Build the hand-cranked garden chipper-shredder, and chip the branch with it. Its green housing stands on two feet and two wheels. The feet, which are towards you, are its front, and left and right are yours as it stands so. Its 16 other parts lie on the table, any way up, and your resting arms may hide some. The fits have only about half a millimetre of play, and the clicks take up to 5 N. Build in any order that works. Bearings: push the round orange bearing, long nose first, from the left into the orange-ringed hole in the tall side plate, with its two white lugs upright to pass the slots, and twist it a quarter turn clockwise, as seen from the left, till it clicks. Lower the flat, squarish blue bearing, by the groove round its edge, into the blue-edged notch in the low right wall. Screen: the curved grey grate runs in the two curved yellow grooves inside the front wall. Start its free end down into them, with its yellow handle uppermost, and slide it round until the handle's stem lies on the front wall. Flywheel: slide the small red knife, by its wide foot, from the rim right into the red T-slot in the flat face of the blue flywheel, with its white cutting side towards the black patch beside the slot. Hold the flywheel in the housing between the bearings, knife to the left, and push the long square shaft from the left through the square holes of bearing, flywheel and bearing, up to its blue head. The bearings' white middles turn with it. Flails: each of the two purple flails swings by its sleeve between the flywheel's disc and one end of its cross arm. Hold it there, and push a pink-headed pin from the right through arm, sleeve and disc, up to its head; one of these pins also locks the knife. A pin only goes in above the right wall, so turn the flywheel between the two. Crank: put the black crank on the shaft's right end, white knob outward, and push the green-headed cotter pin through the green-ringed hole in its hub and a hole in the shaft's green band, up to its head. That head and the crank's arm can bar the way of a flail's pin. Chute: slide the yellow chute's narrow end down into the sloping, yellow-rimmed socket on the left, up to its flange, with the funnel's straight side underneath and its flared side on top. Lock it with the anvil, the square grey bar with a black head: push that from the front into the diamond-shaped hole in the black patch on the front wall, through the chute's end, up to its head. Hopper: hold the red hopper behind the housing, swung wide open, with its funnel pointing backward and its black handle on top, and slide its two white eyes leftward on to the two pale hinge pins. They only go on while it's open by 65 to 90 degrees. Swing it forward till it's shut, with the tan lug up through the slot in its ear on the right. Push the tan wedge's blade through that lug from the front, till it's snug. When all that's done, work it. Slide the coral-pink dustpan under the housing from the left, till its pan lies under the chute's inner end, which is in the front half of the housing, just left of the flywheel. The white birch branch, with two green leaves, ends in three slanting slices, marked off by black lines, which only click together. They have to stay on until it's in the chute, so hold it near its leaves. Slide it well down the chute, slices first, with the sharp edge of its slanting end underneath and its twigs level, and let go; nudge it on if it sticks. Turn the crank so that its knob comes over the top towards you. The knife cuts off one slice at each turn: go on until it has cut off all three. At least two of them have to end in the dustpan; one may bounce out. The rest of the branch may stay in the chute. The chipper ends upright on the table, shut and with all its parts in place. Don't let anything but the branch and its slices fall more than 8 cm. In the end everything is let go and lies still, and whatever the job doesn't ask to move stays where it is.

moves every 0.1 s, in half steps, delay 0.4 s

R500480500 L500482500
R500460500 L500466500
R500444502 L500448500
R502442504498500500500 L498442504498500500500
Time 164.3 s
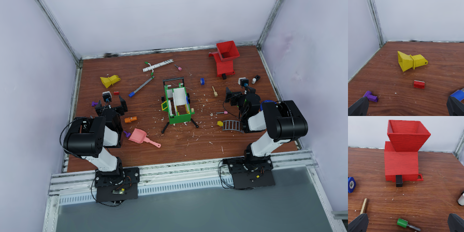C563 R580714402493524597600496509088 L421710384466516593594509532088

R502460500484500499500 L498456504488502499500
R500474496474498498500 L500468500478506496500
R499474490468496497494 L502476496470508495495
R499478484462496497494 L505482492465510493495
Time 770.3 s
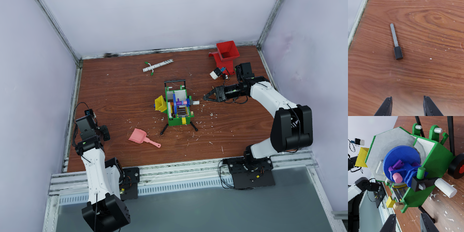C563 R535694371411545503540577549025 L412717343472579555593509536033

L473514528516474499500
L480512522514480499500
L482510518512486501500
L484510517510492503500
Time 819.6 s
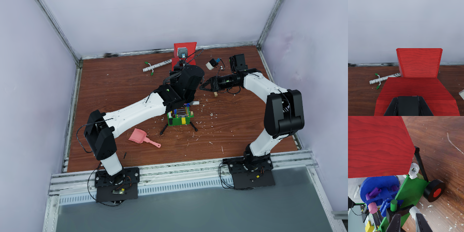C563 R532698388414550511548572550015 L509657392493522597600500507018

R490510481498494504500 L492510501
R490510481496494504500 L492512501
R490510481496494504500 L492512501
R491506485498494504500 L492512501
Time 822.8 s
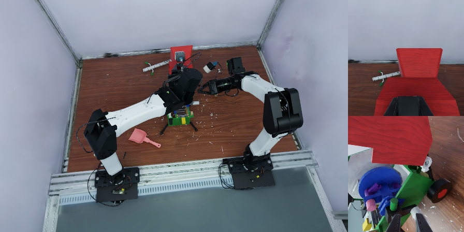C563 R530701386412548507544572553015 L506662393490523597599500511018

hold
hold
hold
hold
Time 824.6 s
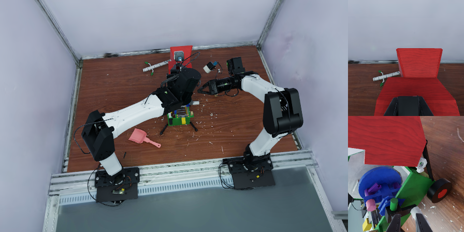C563 R530701386412548507544572553015 L506661392491523597600501509018

hold
L504504502
L504502500
L502500500
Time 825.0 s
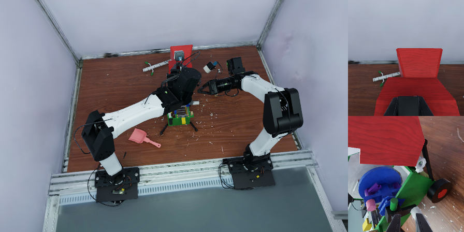C563 R530701386412548507544572553015 L506660392491523597600500510018

hold
hold
hold
L496498502
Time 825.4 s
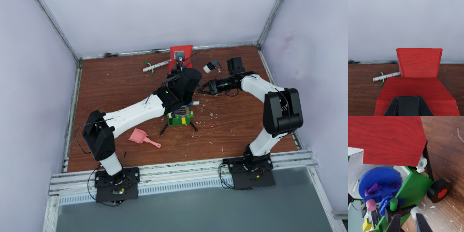C563 R530701386412548507544572553015 L506660392490523597600501510018

L494498503
L492498503
L492498501
L492498499
L492500499
L490500499
L488500499
L488500499
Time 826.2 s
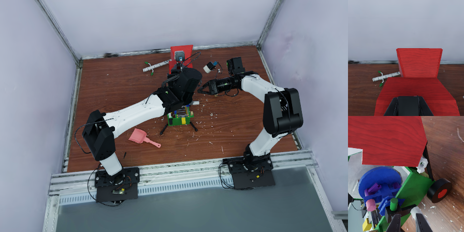C563 R530701386412548507544572553015 L506660392491522597600500510018

L486500499
L484502499
L484502499
L482502498
L480500498
L480500498
L480496498
L480496496
L480494496
L480494496
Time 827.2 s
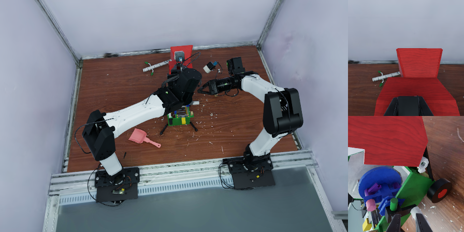C563 R530701386412548507544572553015 L506661392490523597600500510018

L482494496
L482496496
L484498497
L486496499
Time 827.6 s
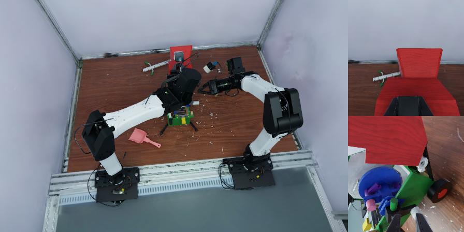C563 R530701386412548507544572553015 L505661392490522597599500510018

L492500501
L496502502
L496502500
L496502500
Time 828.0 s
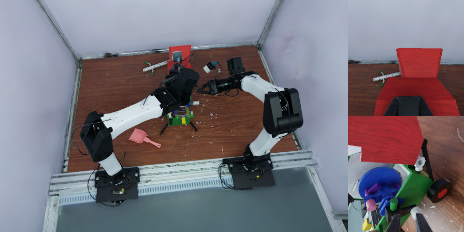C563 R530701386412548507544572553015 L504660392491522597600499509018

hold
hold
hold
hold
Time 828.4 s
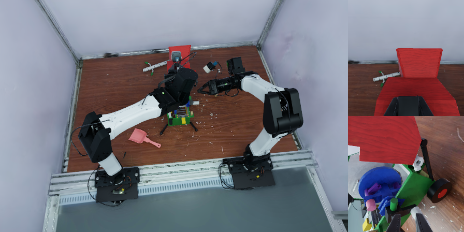C563 R530701386412548507544572553015 L503660392492523597600500509018

L494500499
L490500499
L486502499500498500490
L484502501
L490500499
L496502500
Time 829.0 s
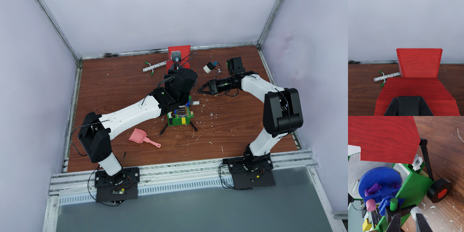C563 R530701386412548507544572553015 L503660392491523597600500509018

hold
hold
L498510476494498501508
L497520449490498501500
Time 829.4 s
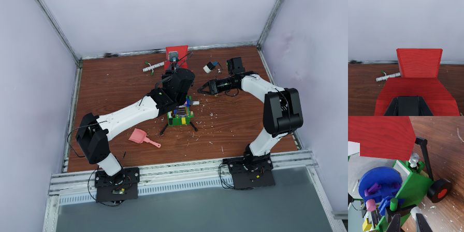C563 R530701386412548507544572553015 L501660392491522597600500510018

L495534425486496501500
L490546409482492502500
L487544426484490503500
L488550429484492501500
L491556425486492501500
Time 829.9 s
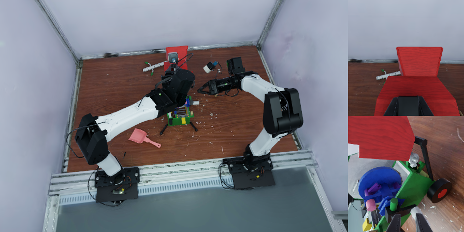C563 R530701386412548507544572553015 L501661387491525596600499509018

L489550439488494501500
L490558437488492501500
L494564435486494499500
L493556447488494501500
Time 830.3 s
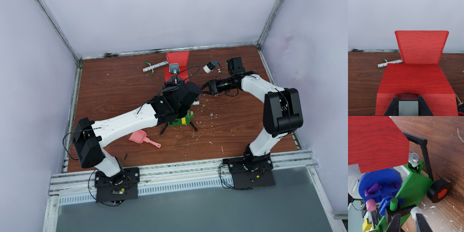C563 R530701386412548507544572553015 L502665377491530595600499509018

L495566447486494501500
L501574446486496499500
L500566456488494499500
L502580456486496501500
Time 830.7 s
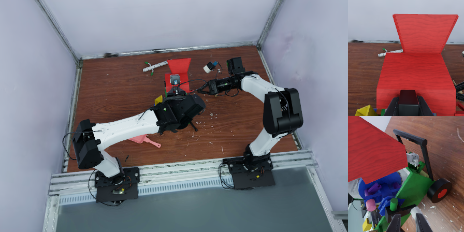C563 R530701386412548507544572553015 L503672367492535593600499509018

L506588456486496501500
L505582462486498501500
L507588467484498505500
L509586471484500505500
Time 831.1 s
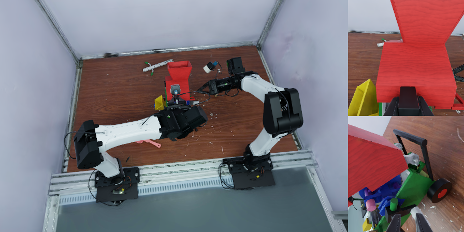C563 R530701386412548507544572553015 L503678361492539592599497510018

L508580475484500503500
L508578479484500505500
L508572483484500503500
L507570485484500503500
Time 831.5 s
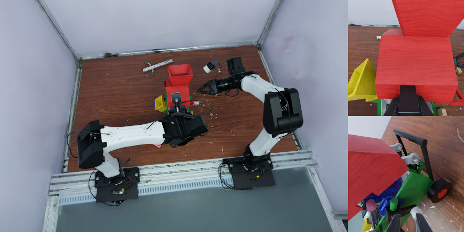C563 R530701386412548507544572553015 L504685357493541591600497509018

L505572486484500505500
L505570488484498503500
L505568490484498503500
L505564492486498503500
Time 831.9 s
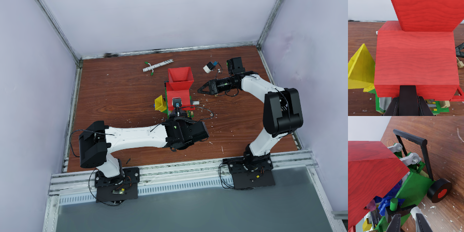C563 R530701386412548507544572553015 L504690354493543590600499508018

L505562492486498503500
L503560494488498503500
L502558496488498503500
L502550496490498503500
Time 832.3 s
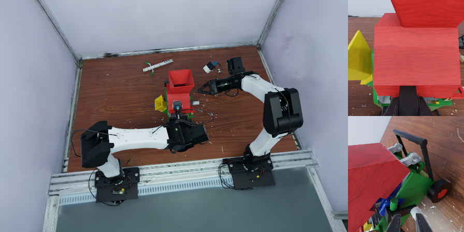C563 R530701386412548507544572553015 L505693353493545589600499508018

L502542498492496503500
L502536500492496503500
L502534500493496505500
L502532500493496505500
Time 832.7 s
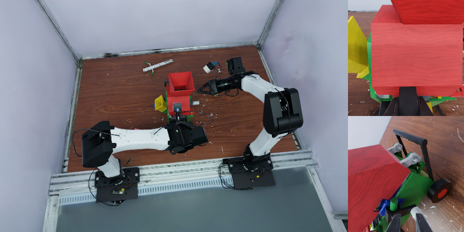C563 R530701386412548507544572553015 L505697352494547588600499507018

L500530500493496505500
L500528502493498505500
L500526502496498504500
L500526502495498506500
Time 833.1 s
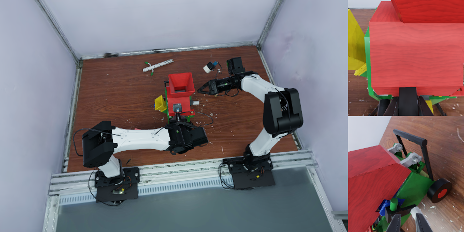C563 R530701386412548507544572553015 L505698352494548587600499508018

L500524502496498504500
L500520502496498504500
L500518502
L500518502
